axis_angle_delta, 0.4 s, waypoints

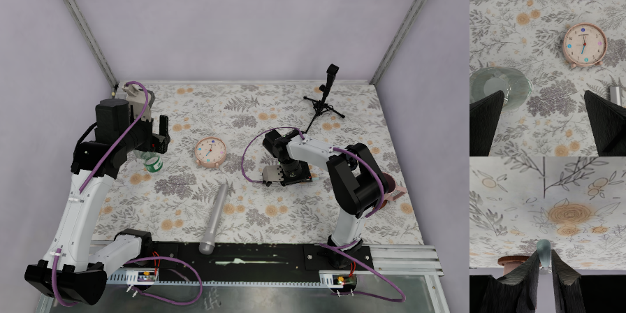R 255 -233 41, 1 -32 -95, 99 10 -2, 12. L 279 248 277, 79 -20 -58, -25 -97 0, 85. Camera -183 -4 945, 51 3 -86, 2 -100 -2

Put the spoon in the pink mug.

right position: 0.4 0.2 1.3; rotation: 0.64 -0.77 0.07 1.9; gripper: 0.0
left position: 0.0 0.0 0.1; rotation: 0.44 -0.33 -0.84 0.1
